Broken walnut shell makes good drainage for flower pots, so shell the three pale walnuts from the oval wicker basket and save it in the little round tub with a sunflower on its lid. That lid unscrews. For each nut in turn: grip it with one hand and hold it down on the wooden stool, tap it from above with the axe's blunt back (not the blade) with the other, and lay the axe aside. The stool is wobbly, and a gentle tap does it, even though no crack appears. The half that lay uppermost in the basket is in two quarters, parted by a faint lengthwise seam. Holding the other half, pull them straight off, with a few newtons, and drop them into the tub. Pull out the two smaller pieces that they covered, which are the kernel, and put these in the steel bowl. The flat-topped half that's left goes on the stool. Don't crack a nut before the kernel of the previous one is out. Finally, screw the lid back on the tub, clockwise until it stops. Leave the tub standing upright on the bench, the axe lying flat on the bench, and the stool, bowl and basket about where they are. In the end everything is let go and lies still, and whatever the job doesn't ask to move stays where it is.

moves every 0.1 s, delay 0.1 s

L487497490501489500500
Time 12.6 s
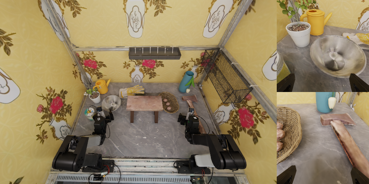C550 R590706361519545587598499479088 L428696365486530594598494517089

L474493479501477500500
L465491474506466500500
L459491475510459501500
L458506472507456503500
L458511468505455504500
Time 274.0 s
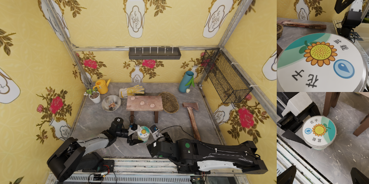C550 R516671301461576552583504556088 L500691315595531500503490401072

R499490504504502502500 L435529521491455518490
R499490504504502502500 L434529522492455516490
R498490504504502502500 L433529525493454514490
R498490504504501502500 L433528526494454512490
R498490504504501502500 L433522529496454509490
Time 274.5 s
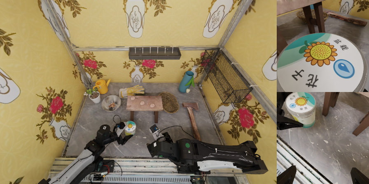C550 R516671301462576552583503556088 L480690323580539545551495414072

R498490504504501502500 L432517531499454506490
R498490504504501502500 L431513533501453504490
R498490504504501502500 L431509532502454503490
R498490504504501502500 L432503533504454502490
R498490503504501502500 L431494534508453501490
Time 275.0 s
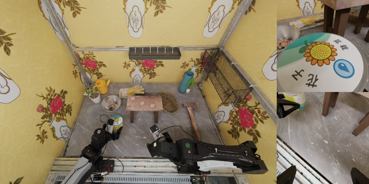C550 R517670302462576553583503555088 L455693336538540584591500459072

R497492502503501502500 L431489535510454501490
R498495501 L430485534512453500490
R499497501 L429483533515453500490
R499498501 L429479532517454500490
R499498501 L428476531520454500490
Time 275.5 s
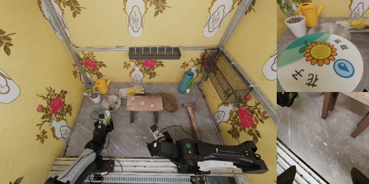C550 R516669302462574555584503555088 L432695348486538592599505513071

R499498500 L429473531523454501490
R499498500 L431474531525456502490
R499498500 L430480528525457503490
R499498500 L434492522523461503490
R499498500 L439502516521465503490
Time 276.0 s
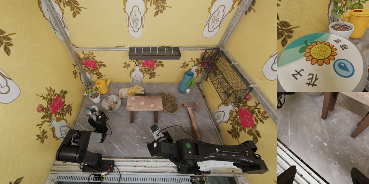C550 R516669302462574555584502555088 L407698361439526575578504562071

L457514509515476502490
L471522503509484502490
L485527497502492502490
L492531495496495501490
L494520494497497501490
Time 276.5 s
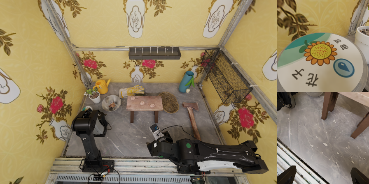C550 R516668302461574556584503555088 L394708366423519561562499579071

L495510495498497501490
L495504496500497501490
L495505496499497501490
L495506495498497501518
L495507495498497501518
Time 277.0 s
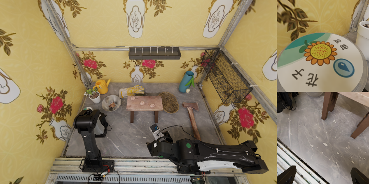C550 R516668302461573556584503555088 L394710366423519561562499579074

L495508494497497501512
L495510494496497501500
L495511493495497501500
L495511493495497501500
L502511482494494501500
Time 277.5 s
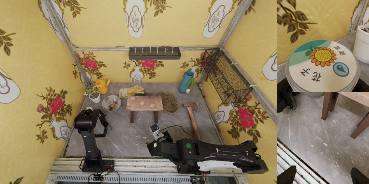C550 R516668302461573556584503555088 L394709366423517561562497579088

L508510471493491501500
L517509462491491501500
L524507458489492502500
L523502461490494502500
L522500463489495503500
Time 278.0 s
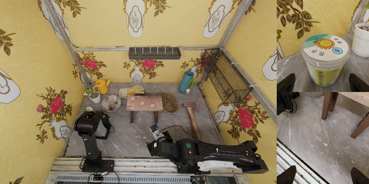C550 R516668302461573556584503555088 L402707360421518558559497581088

L517498473492497503500
L514497482495500502500
L504505485493499503500
L498510485491498503500
L495512486491497504500
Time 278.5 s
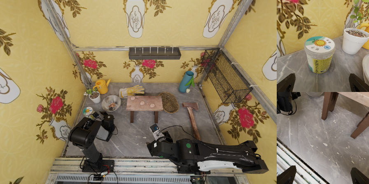C550 R516668302461573556584503555088 L410701356423518561561493579088

L495512487491497504500
L495512488492497504500
L495512488492498504500
L496512488492498503500
L496512489492498503500
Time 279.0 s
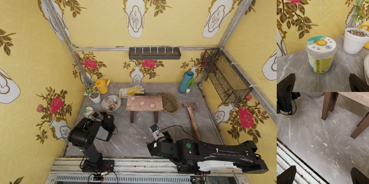C550 R516668302461573556584503555088 L410701355422518561560494579088

L496512489492498503500
L496511489492498504500
L496511490492498504500
L496511490492498504500
L496511490492498503500
L496511490492498503500
L496511490492498504500
L496510490493498504500
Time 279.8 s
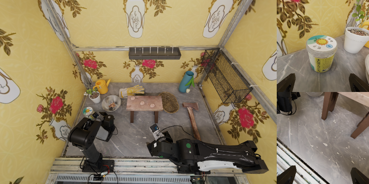C550 R516668302461574556584503555088 L410702355422518560560495580088

L496510490493498504500
L496510490493498503500
L496511490492498504500
L496511489492498504500
L496511489492498504500
L496511489492498504500
L496511489492498504500
L496511489492498504500
L496511489492498504500
L496511489492498504500
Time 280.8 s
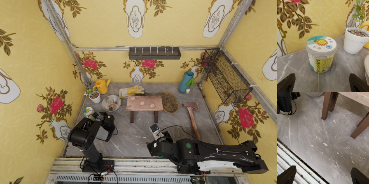C550 R516668302461574556584503555088 L410701355422518560560494580088

L496510491492498503500
L497509494494499503500
L498506496495499502500
L499505497497499501500
L499502498
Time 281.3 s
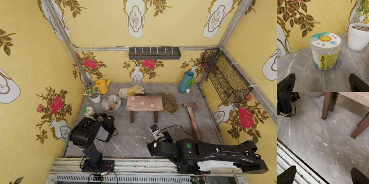C550 R516668302461574556584503555088 L409703353421519558559500581088

L499502499
hold
hold
hold
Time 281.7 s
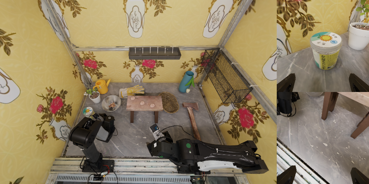C550 R516668302461574556584503555088 L409704353421519558559501581088

done
